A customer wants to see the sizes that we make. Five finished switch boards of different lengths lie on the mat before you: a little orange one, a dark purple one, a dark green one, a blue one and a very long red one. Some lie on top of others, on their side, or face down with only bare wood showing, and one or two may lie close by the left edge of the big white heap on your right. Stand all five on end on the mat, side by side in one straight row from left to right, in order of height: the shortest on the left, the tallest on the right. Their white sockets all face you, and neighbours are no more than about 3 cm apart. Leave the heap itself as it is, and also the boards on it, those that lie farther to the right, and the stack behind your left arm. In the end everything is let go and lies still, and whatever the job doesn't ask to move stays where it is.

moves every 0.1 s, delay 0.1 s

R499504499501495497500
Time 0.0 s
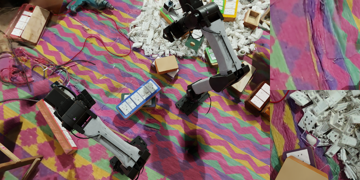C573 R539694386468589534575502566095 L437694299472589536577499564095

R498509498503490494500
R496517495503483490500
R494522492504479487500
R492523490505476487500
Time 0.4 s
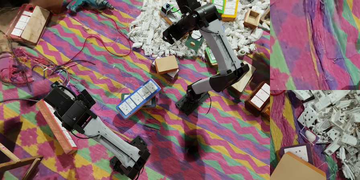C573 R538699384471591530567497574095 L437694299472589536577499564095

R492523489505475487500
R494522489505475487500
R494520489506475488500
R494521489506475488500
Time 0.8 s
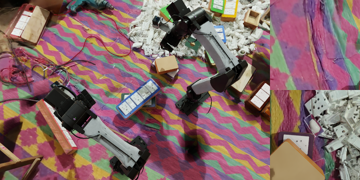C573 R535708380477594523546490588095 L437694299472589536577499564095

R495521488506475488500
R495521488505476489500
R496521488505477489500
R496522487504477489500
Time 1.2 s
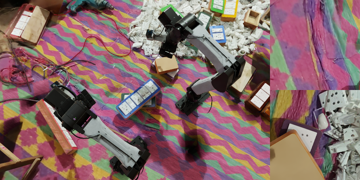C573 R533716376483597519522484596095 L437694299472589536577499564095

R496522487504477489500
R498514491504483492500
R499513493503485493500
R499513493503486493500
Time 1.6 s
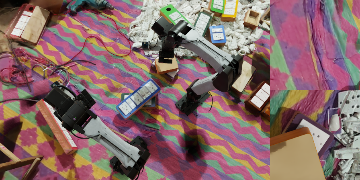C573 R532723373488598518502482598095 L437694299472589536577499564095

R499515491502485493500
R500511493501489494500
R501509495501490495500
R501508496501491495500
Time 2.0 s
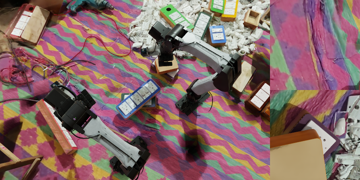C573 R531726371491598518490481598095 L437694299472589536577499564095

R501510494501491494500
R501511493501491494500
R501511494500492494500
R502511494500492494500
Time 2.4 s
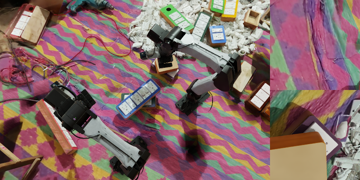C573 R530729369493598519481480596095 L437694299472589536577499564095

R502509495500494495500
R502507496500495495500
R503505497500497496500
R503504498500498497500
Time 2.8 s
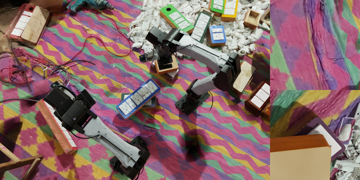C573 R530730369494598519477480595095 L437694299472589536577499564095

R503504498499498497500
R503504497499498497500
R503503497499498497500
R503503498
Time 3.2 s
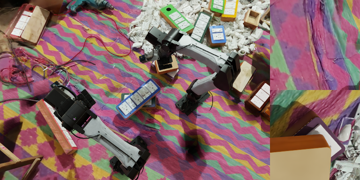C573 R530730368495598519476481595095 L437694299472589536577499564095

R503502498
R502501499
hold
hold
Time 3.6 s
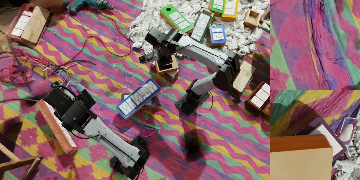C573 R530731368496598518475481595095 L437694299472589536577499564095

hold
R502502499
R502505499499501498500
R502508499498501497500
R502510499498501497500
R502510499498501497500
R502510499499501497500
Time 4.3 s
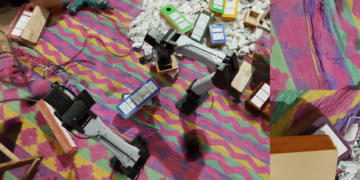C573 R531734368500599516474485595095 L437694299472589536577499564095

R500509500499501498500
R500510500499501498500
R499509501499502498500
R498506501
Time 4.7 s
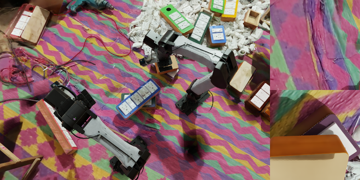C573 R532736367503599514473487596095 L437694299472589536577499564095

R498506502
R499507502500502500500
R499509502499502499500
R499510502
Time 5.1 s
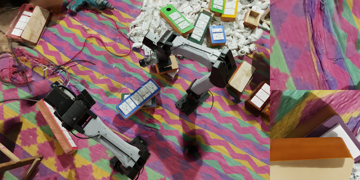C573 R532739367505599513473489596095 L437694299472589536577499564095

R500510502499502499500
R500510502499502499500
R500509503499503499500
R500510503499503499500
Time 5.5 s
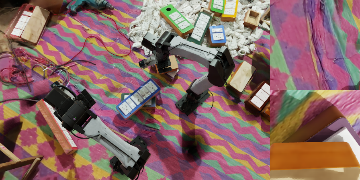C573 R533742367508599511473492596095 L437694299472589536577499564095

R501509503499503499500
R501509503499503499500
R501510503499502498500
R501510503499502498500
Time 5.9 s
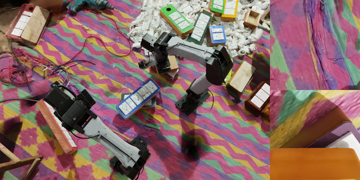C573 R533744367510599509473494596095 L437694299472589536577499564095

R502510503499503498500
R502507503
R502507503499503499500
R503508503499503499500
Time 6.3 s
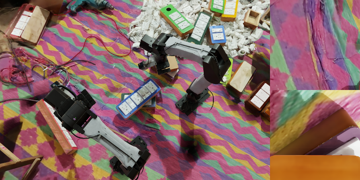C573 R533747367513599508472496596095 L437694299472589536577499564095

R504510503499503498500
R504510502498503497500
R504510503498503497500
R504510503498503498500
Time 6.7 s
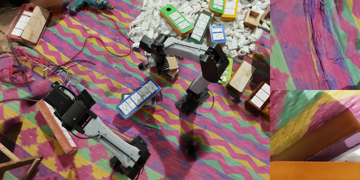C573 R534750367516599506473499596095 L437694299472589536577499564095

R503507503499503499500
R503504503500503500500
R502502503
R502502502
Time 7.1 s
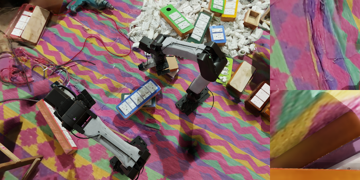C573 R534751367516599505473500596095 L437694299472589536577499564095

R503501502
R503501502
R502501502
hold
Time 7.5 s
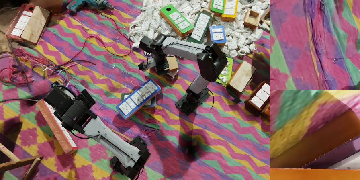C573 R534751367516599505474500597095 L437694299472589536577499564095

hold
hold
R500500500500501500460
R500500500500501500460
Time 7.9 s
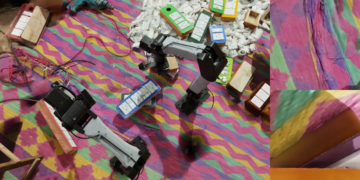C573 R534751367516599505475500597082 L437694299472589536577499564095

R500500500500501500460
R500500500500501499460
R500500500500501499460
R505491496498501498490
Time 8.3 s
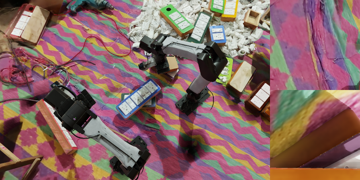C573 R535751367516599505475500597082 L437694299472589536577499564095

R509483492496501496490
R509468492495505496490 L499499505503499501500
R507454493495508498490 L498498510506498501500
R497450499495514503490 L501500518510497501500
R492454500494519505490 L506500525514497501500
